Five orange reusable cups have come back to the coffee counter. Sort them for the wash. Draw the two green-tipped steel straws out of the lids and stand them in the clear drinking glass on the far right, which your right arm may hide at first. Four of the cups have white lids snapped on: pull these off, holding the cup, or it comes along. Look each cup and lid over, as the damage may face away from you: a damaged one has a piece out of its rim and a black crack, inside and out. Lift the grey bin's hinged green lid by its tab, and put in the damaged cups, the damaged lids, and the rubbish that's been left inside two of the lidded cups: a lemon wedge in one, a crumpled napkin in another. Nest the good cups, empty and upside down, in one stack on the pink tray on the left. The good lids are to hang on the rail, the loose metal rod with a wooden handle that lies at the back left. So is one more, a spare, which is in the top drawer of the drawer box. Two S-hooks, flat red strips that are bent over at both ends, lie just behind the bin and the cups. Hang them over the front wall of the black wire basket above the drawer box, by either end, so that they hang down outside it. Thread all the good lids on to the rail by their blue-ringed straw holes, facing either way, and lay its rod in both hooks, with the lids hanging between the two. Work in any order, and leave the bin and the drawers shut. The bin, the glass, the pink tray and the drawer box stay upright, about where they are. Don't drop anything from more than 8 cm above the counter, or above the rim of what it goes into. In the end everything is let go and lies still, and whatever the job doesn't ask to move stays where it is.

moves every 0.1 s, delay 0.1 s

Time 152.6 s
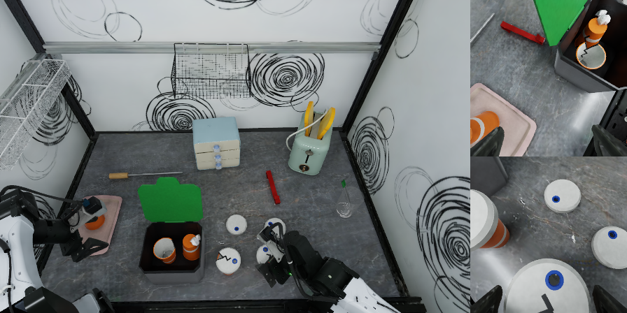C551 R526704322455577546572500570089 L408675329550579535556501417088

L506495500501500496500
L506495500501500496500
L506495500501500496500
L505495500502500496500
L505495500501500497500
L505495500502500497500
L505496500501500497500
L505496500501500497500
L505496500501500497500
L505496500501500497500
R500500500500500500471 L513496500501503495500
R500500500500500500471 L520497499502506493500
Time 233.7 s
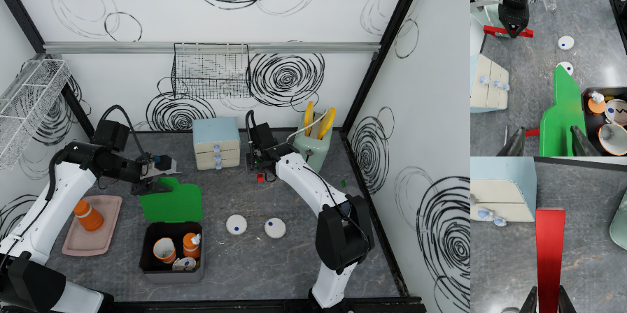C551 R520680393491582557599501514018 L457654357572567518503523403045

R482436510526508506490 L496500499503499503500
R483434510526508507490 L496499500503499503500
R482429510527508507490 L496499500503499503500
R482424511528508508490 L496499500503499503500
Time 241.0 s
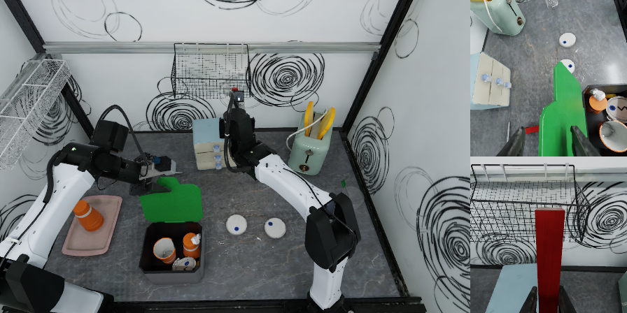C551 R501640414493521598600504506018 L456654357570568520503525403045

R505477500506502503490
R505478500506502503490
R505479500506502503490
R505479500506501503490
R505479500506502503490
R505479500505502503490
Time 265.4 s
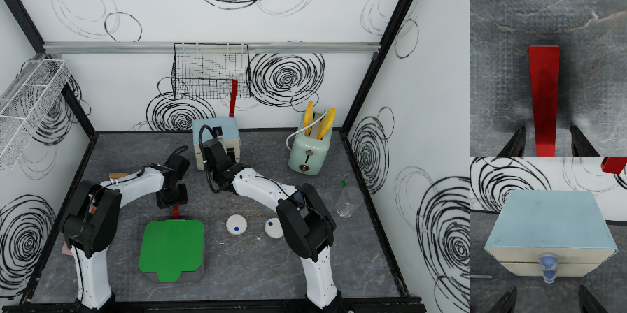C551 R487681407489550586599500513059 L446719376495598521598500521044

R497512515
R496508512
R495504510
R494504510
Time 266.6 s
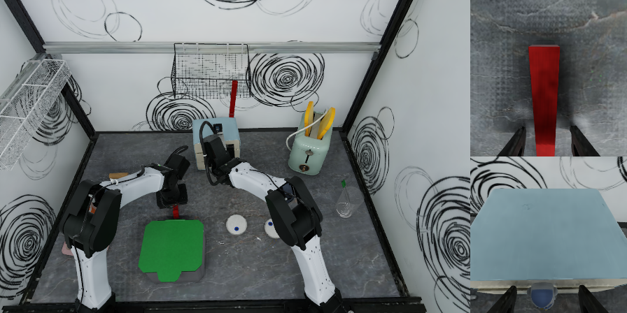C551 R487687417491551586599500510059 L446719376495598521598500521044

R496502501
R495502501
R495502500
R496502500
R496503500
R496503500
R496503500
R496503500
R496503500
R496503500
R498503500
R499502500
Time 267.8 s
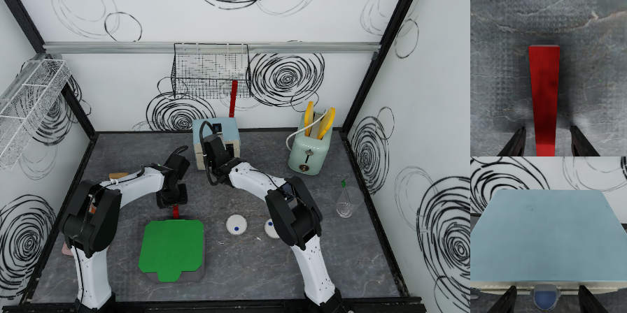C551 R486687417489550586599500512059 L446719376495598521598500521044

hold
hold
hold
R500501500500500500460 L500500500500500500460
R500501500500500500460 L500500500500500500460
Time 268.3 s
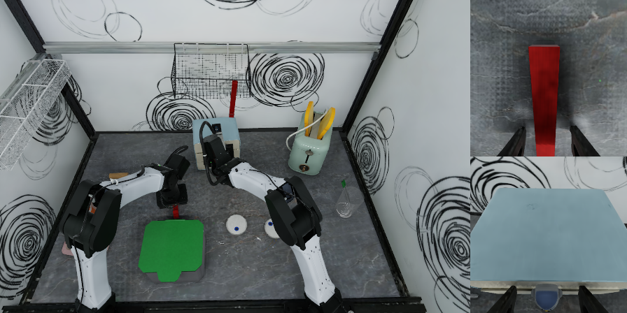C551 R486687417489551586599500513051 L446719376495598521598500521034

R500501500500500500460 L500500500500500500476
R500501500500500500471 L500500500500500500483
R500501500500500500471 L500500500500500500483
R500501500500500500471 L500500500500500500483
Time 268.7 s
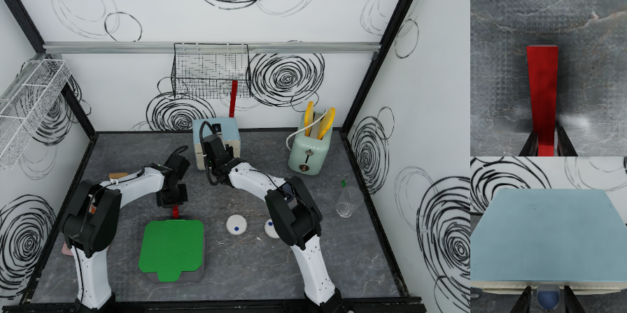C551 R485687417489550586599501513030 L446720376495598521598500521017

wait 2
R500501491 L501491499
R500501482 L502481499501500501490
R502502470 L503467500503500501490
R506502461 L504452502506501501490
R505501463 L504451505507501501490
R505501465 L507449507510501502490
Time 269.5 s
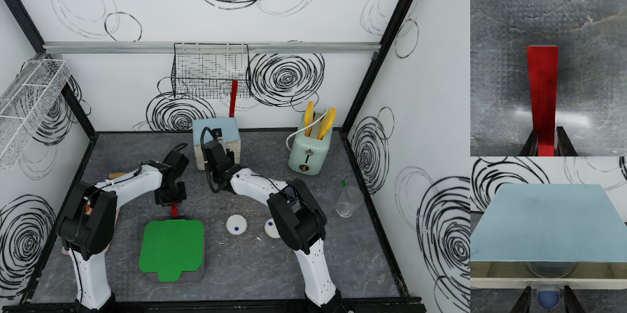C551 R486688411488549587599501513030 L445713375495598521598500521017

R505501465 L509451507512502503490
R505501462 L510451507513503504490
R505501461 L511446510516503504490
R505501462 L512443514519503505490
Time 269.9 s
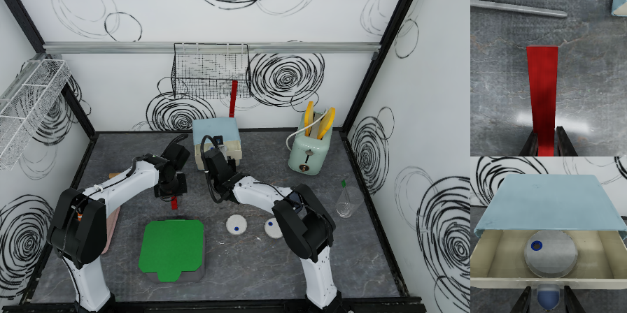C551 R487688403488549587599501513030 L448701377494595530598500518017

R505501464 L511446514519503505490
R505500469 L511446514520503505490
R504500474 L511446515521503505490
R504500478 L511447515521503504490
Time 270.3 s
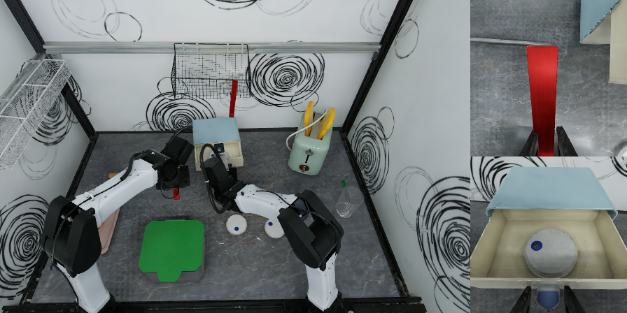C551 R488688395489549586599501513030 L451688380492589545599501515017

R503500482 L512443517523503504490
R503500485 L513439519524503503490
R502500487 L513440519523503503490
R502500488 L514437519524503503490
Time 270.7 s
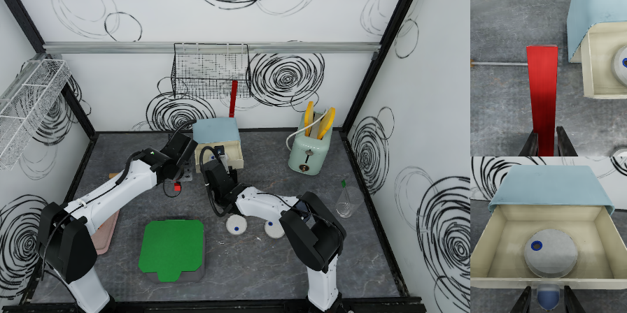C551 R488688394489549587599501513030 L454677383490580559599504511017

R502500488 L514436518525503503490
R502500488 L514438517524503502490
R503500488 L514436517525503502490
R502500488 L514433518526503502490
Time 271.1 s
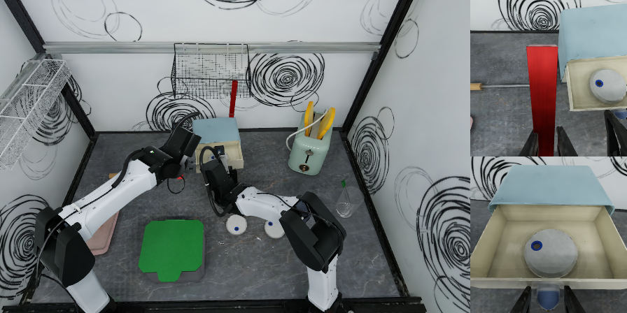C551 R488688393489549587599501513030 L457665387490569571599507508017

R502500489 L514434516525503501490
R502500491 L514432519526502501490
R502500491 L513431522528502500490
R502500491 L511436522526502499490
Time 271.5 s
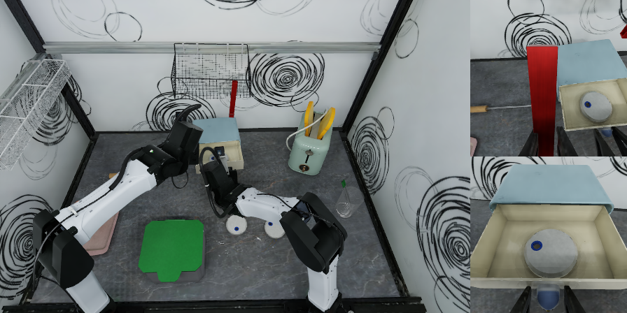C551 R488688393489549587599501512030 L460653392490555583599510505017

R502500491 L509442526525501499490
R502500492 L506446528524500498490
R502500495 L505450530524500498490
R501500498 L504460526519499498490
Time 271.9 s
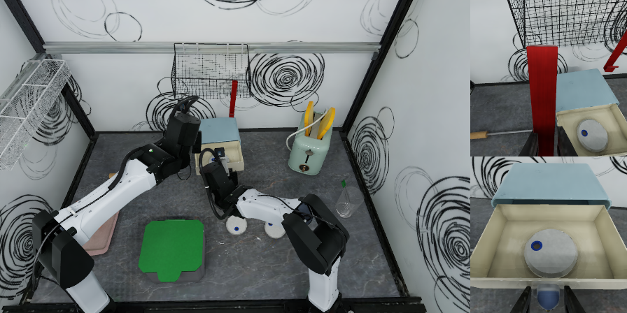C551 R489688391489550586599501512030 L462642398492539592599511504017

L503469525516499498490
L504474522514499498490
L504474521514499497490
L504474518513499497490
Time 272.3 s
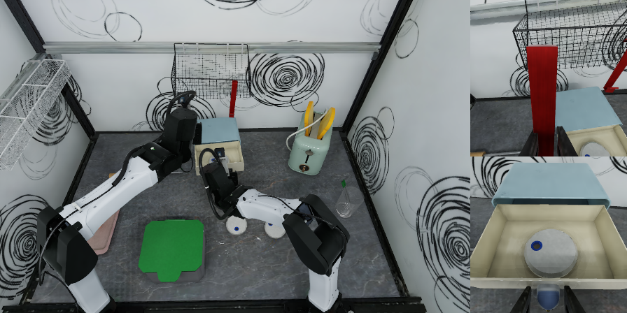C551 R489688391489550586599501512030 L462638404492529595599512505017

L503475516512500496490
L503477513511500496490
L503477513511500496490
L504479513510500496490
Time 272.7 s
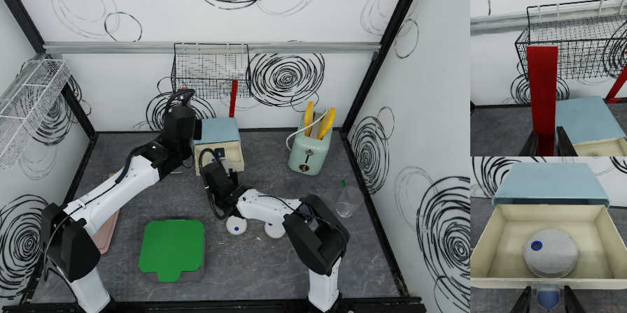C551 R489688391489550586599501512030 L462635407492524597599511506017

L505481514510500497490
L505483512509500497490
L505482509508501497490
L504481506507501496490
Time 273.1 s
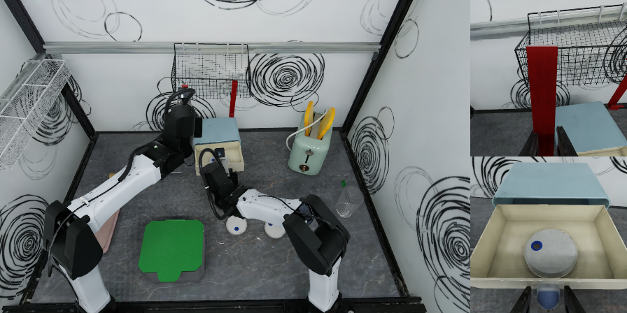C551 R489687391489550586599501512030 L462635409491520597599512506017

L504482506507501496490
L504483505506501496490
L505483505506501496490
L505484505506501496490
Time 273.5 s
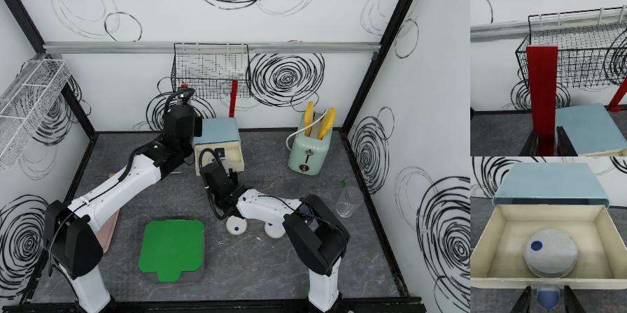C551 R489687390489550586599501512030 L462635410491520598599511507017

L505484505506501496490
L505484505506501496490
L505484505506501496490
L505484505506501496490
L504486504505501497490
L503491503503501498490
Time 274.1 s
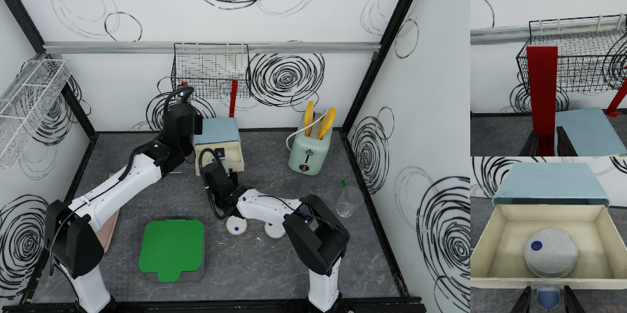C551 R489687390489550586599501512030 L463632410492517598599509507017

L502496501
L502500501
hold
hold
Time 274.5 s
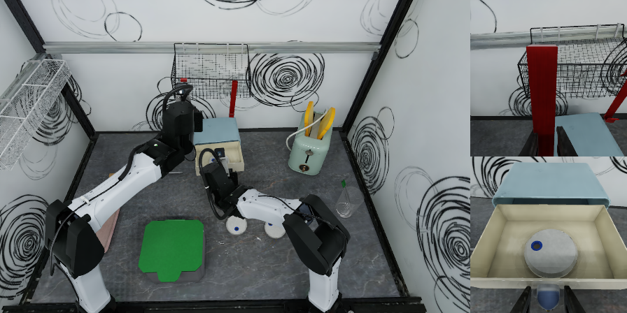C551 R489687390489550586599501512030 L463630411492515599599508507017

hold
L501501509
L500502517501501500490
L498503530501502500490
L498506536500503500490
L500504528500504500490
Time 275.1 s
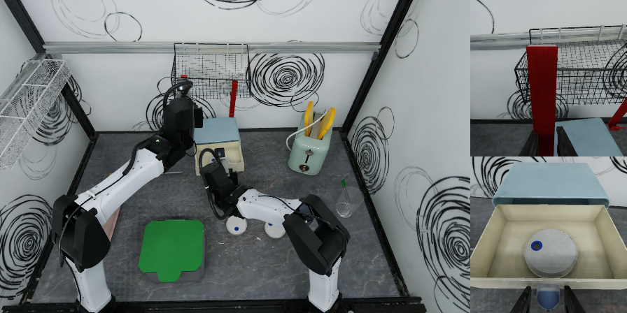C551 R489687390489550586599501512030 L462631417492514599599507507017

L502504524500504500490
L503503519500504501490
L503501518500504500490
L501505516
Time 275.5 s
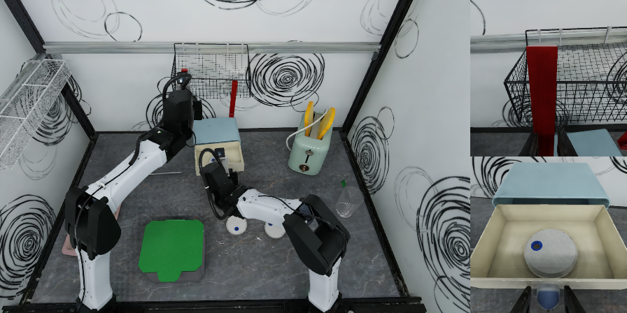C551 R489687390489550586599501512030 L462632426494513599600507505017

L501507513
L502507511
L502508509
L502508508
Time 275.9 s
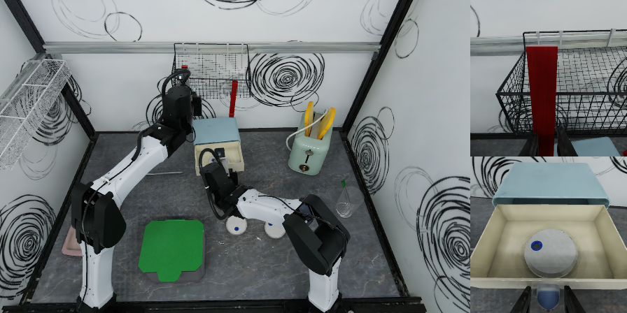C551 R489687390489550586599501512030 L461632431495512599600506504017

L501509508498501502490
L500510508498501502490
L500510508498501502490
L500508505
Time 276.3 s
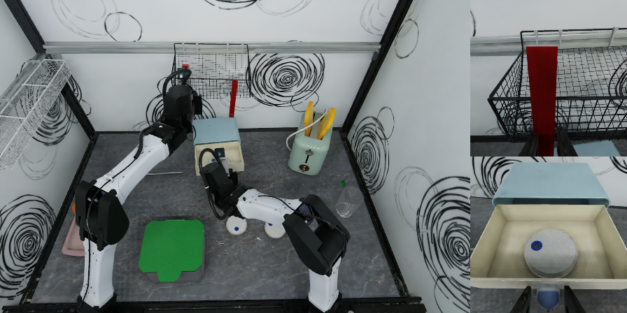C551 R489687390489550586599501512030 L461633433495512599600506504017

L501504503
L502502501
L502502500
L502503500
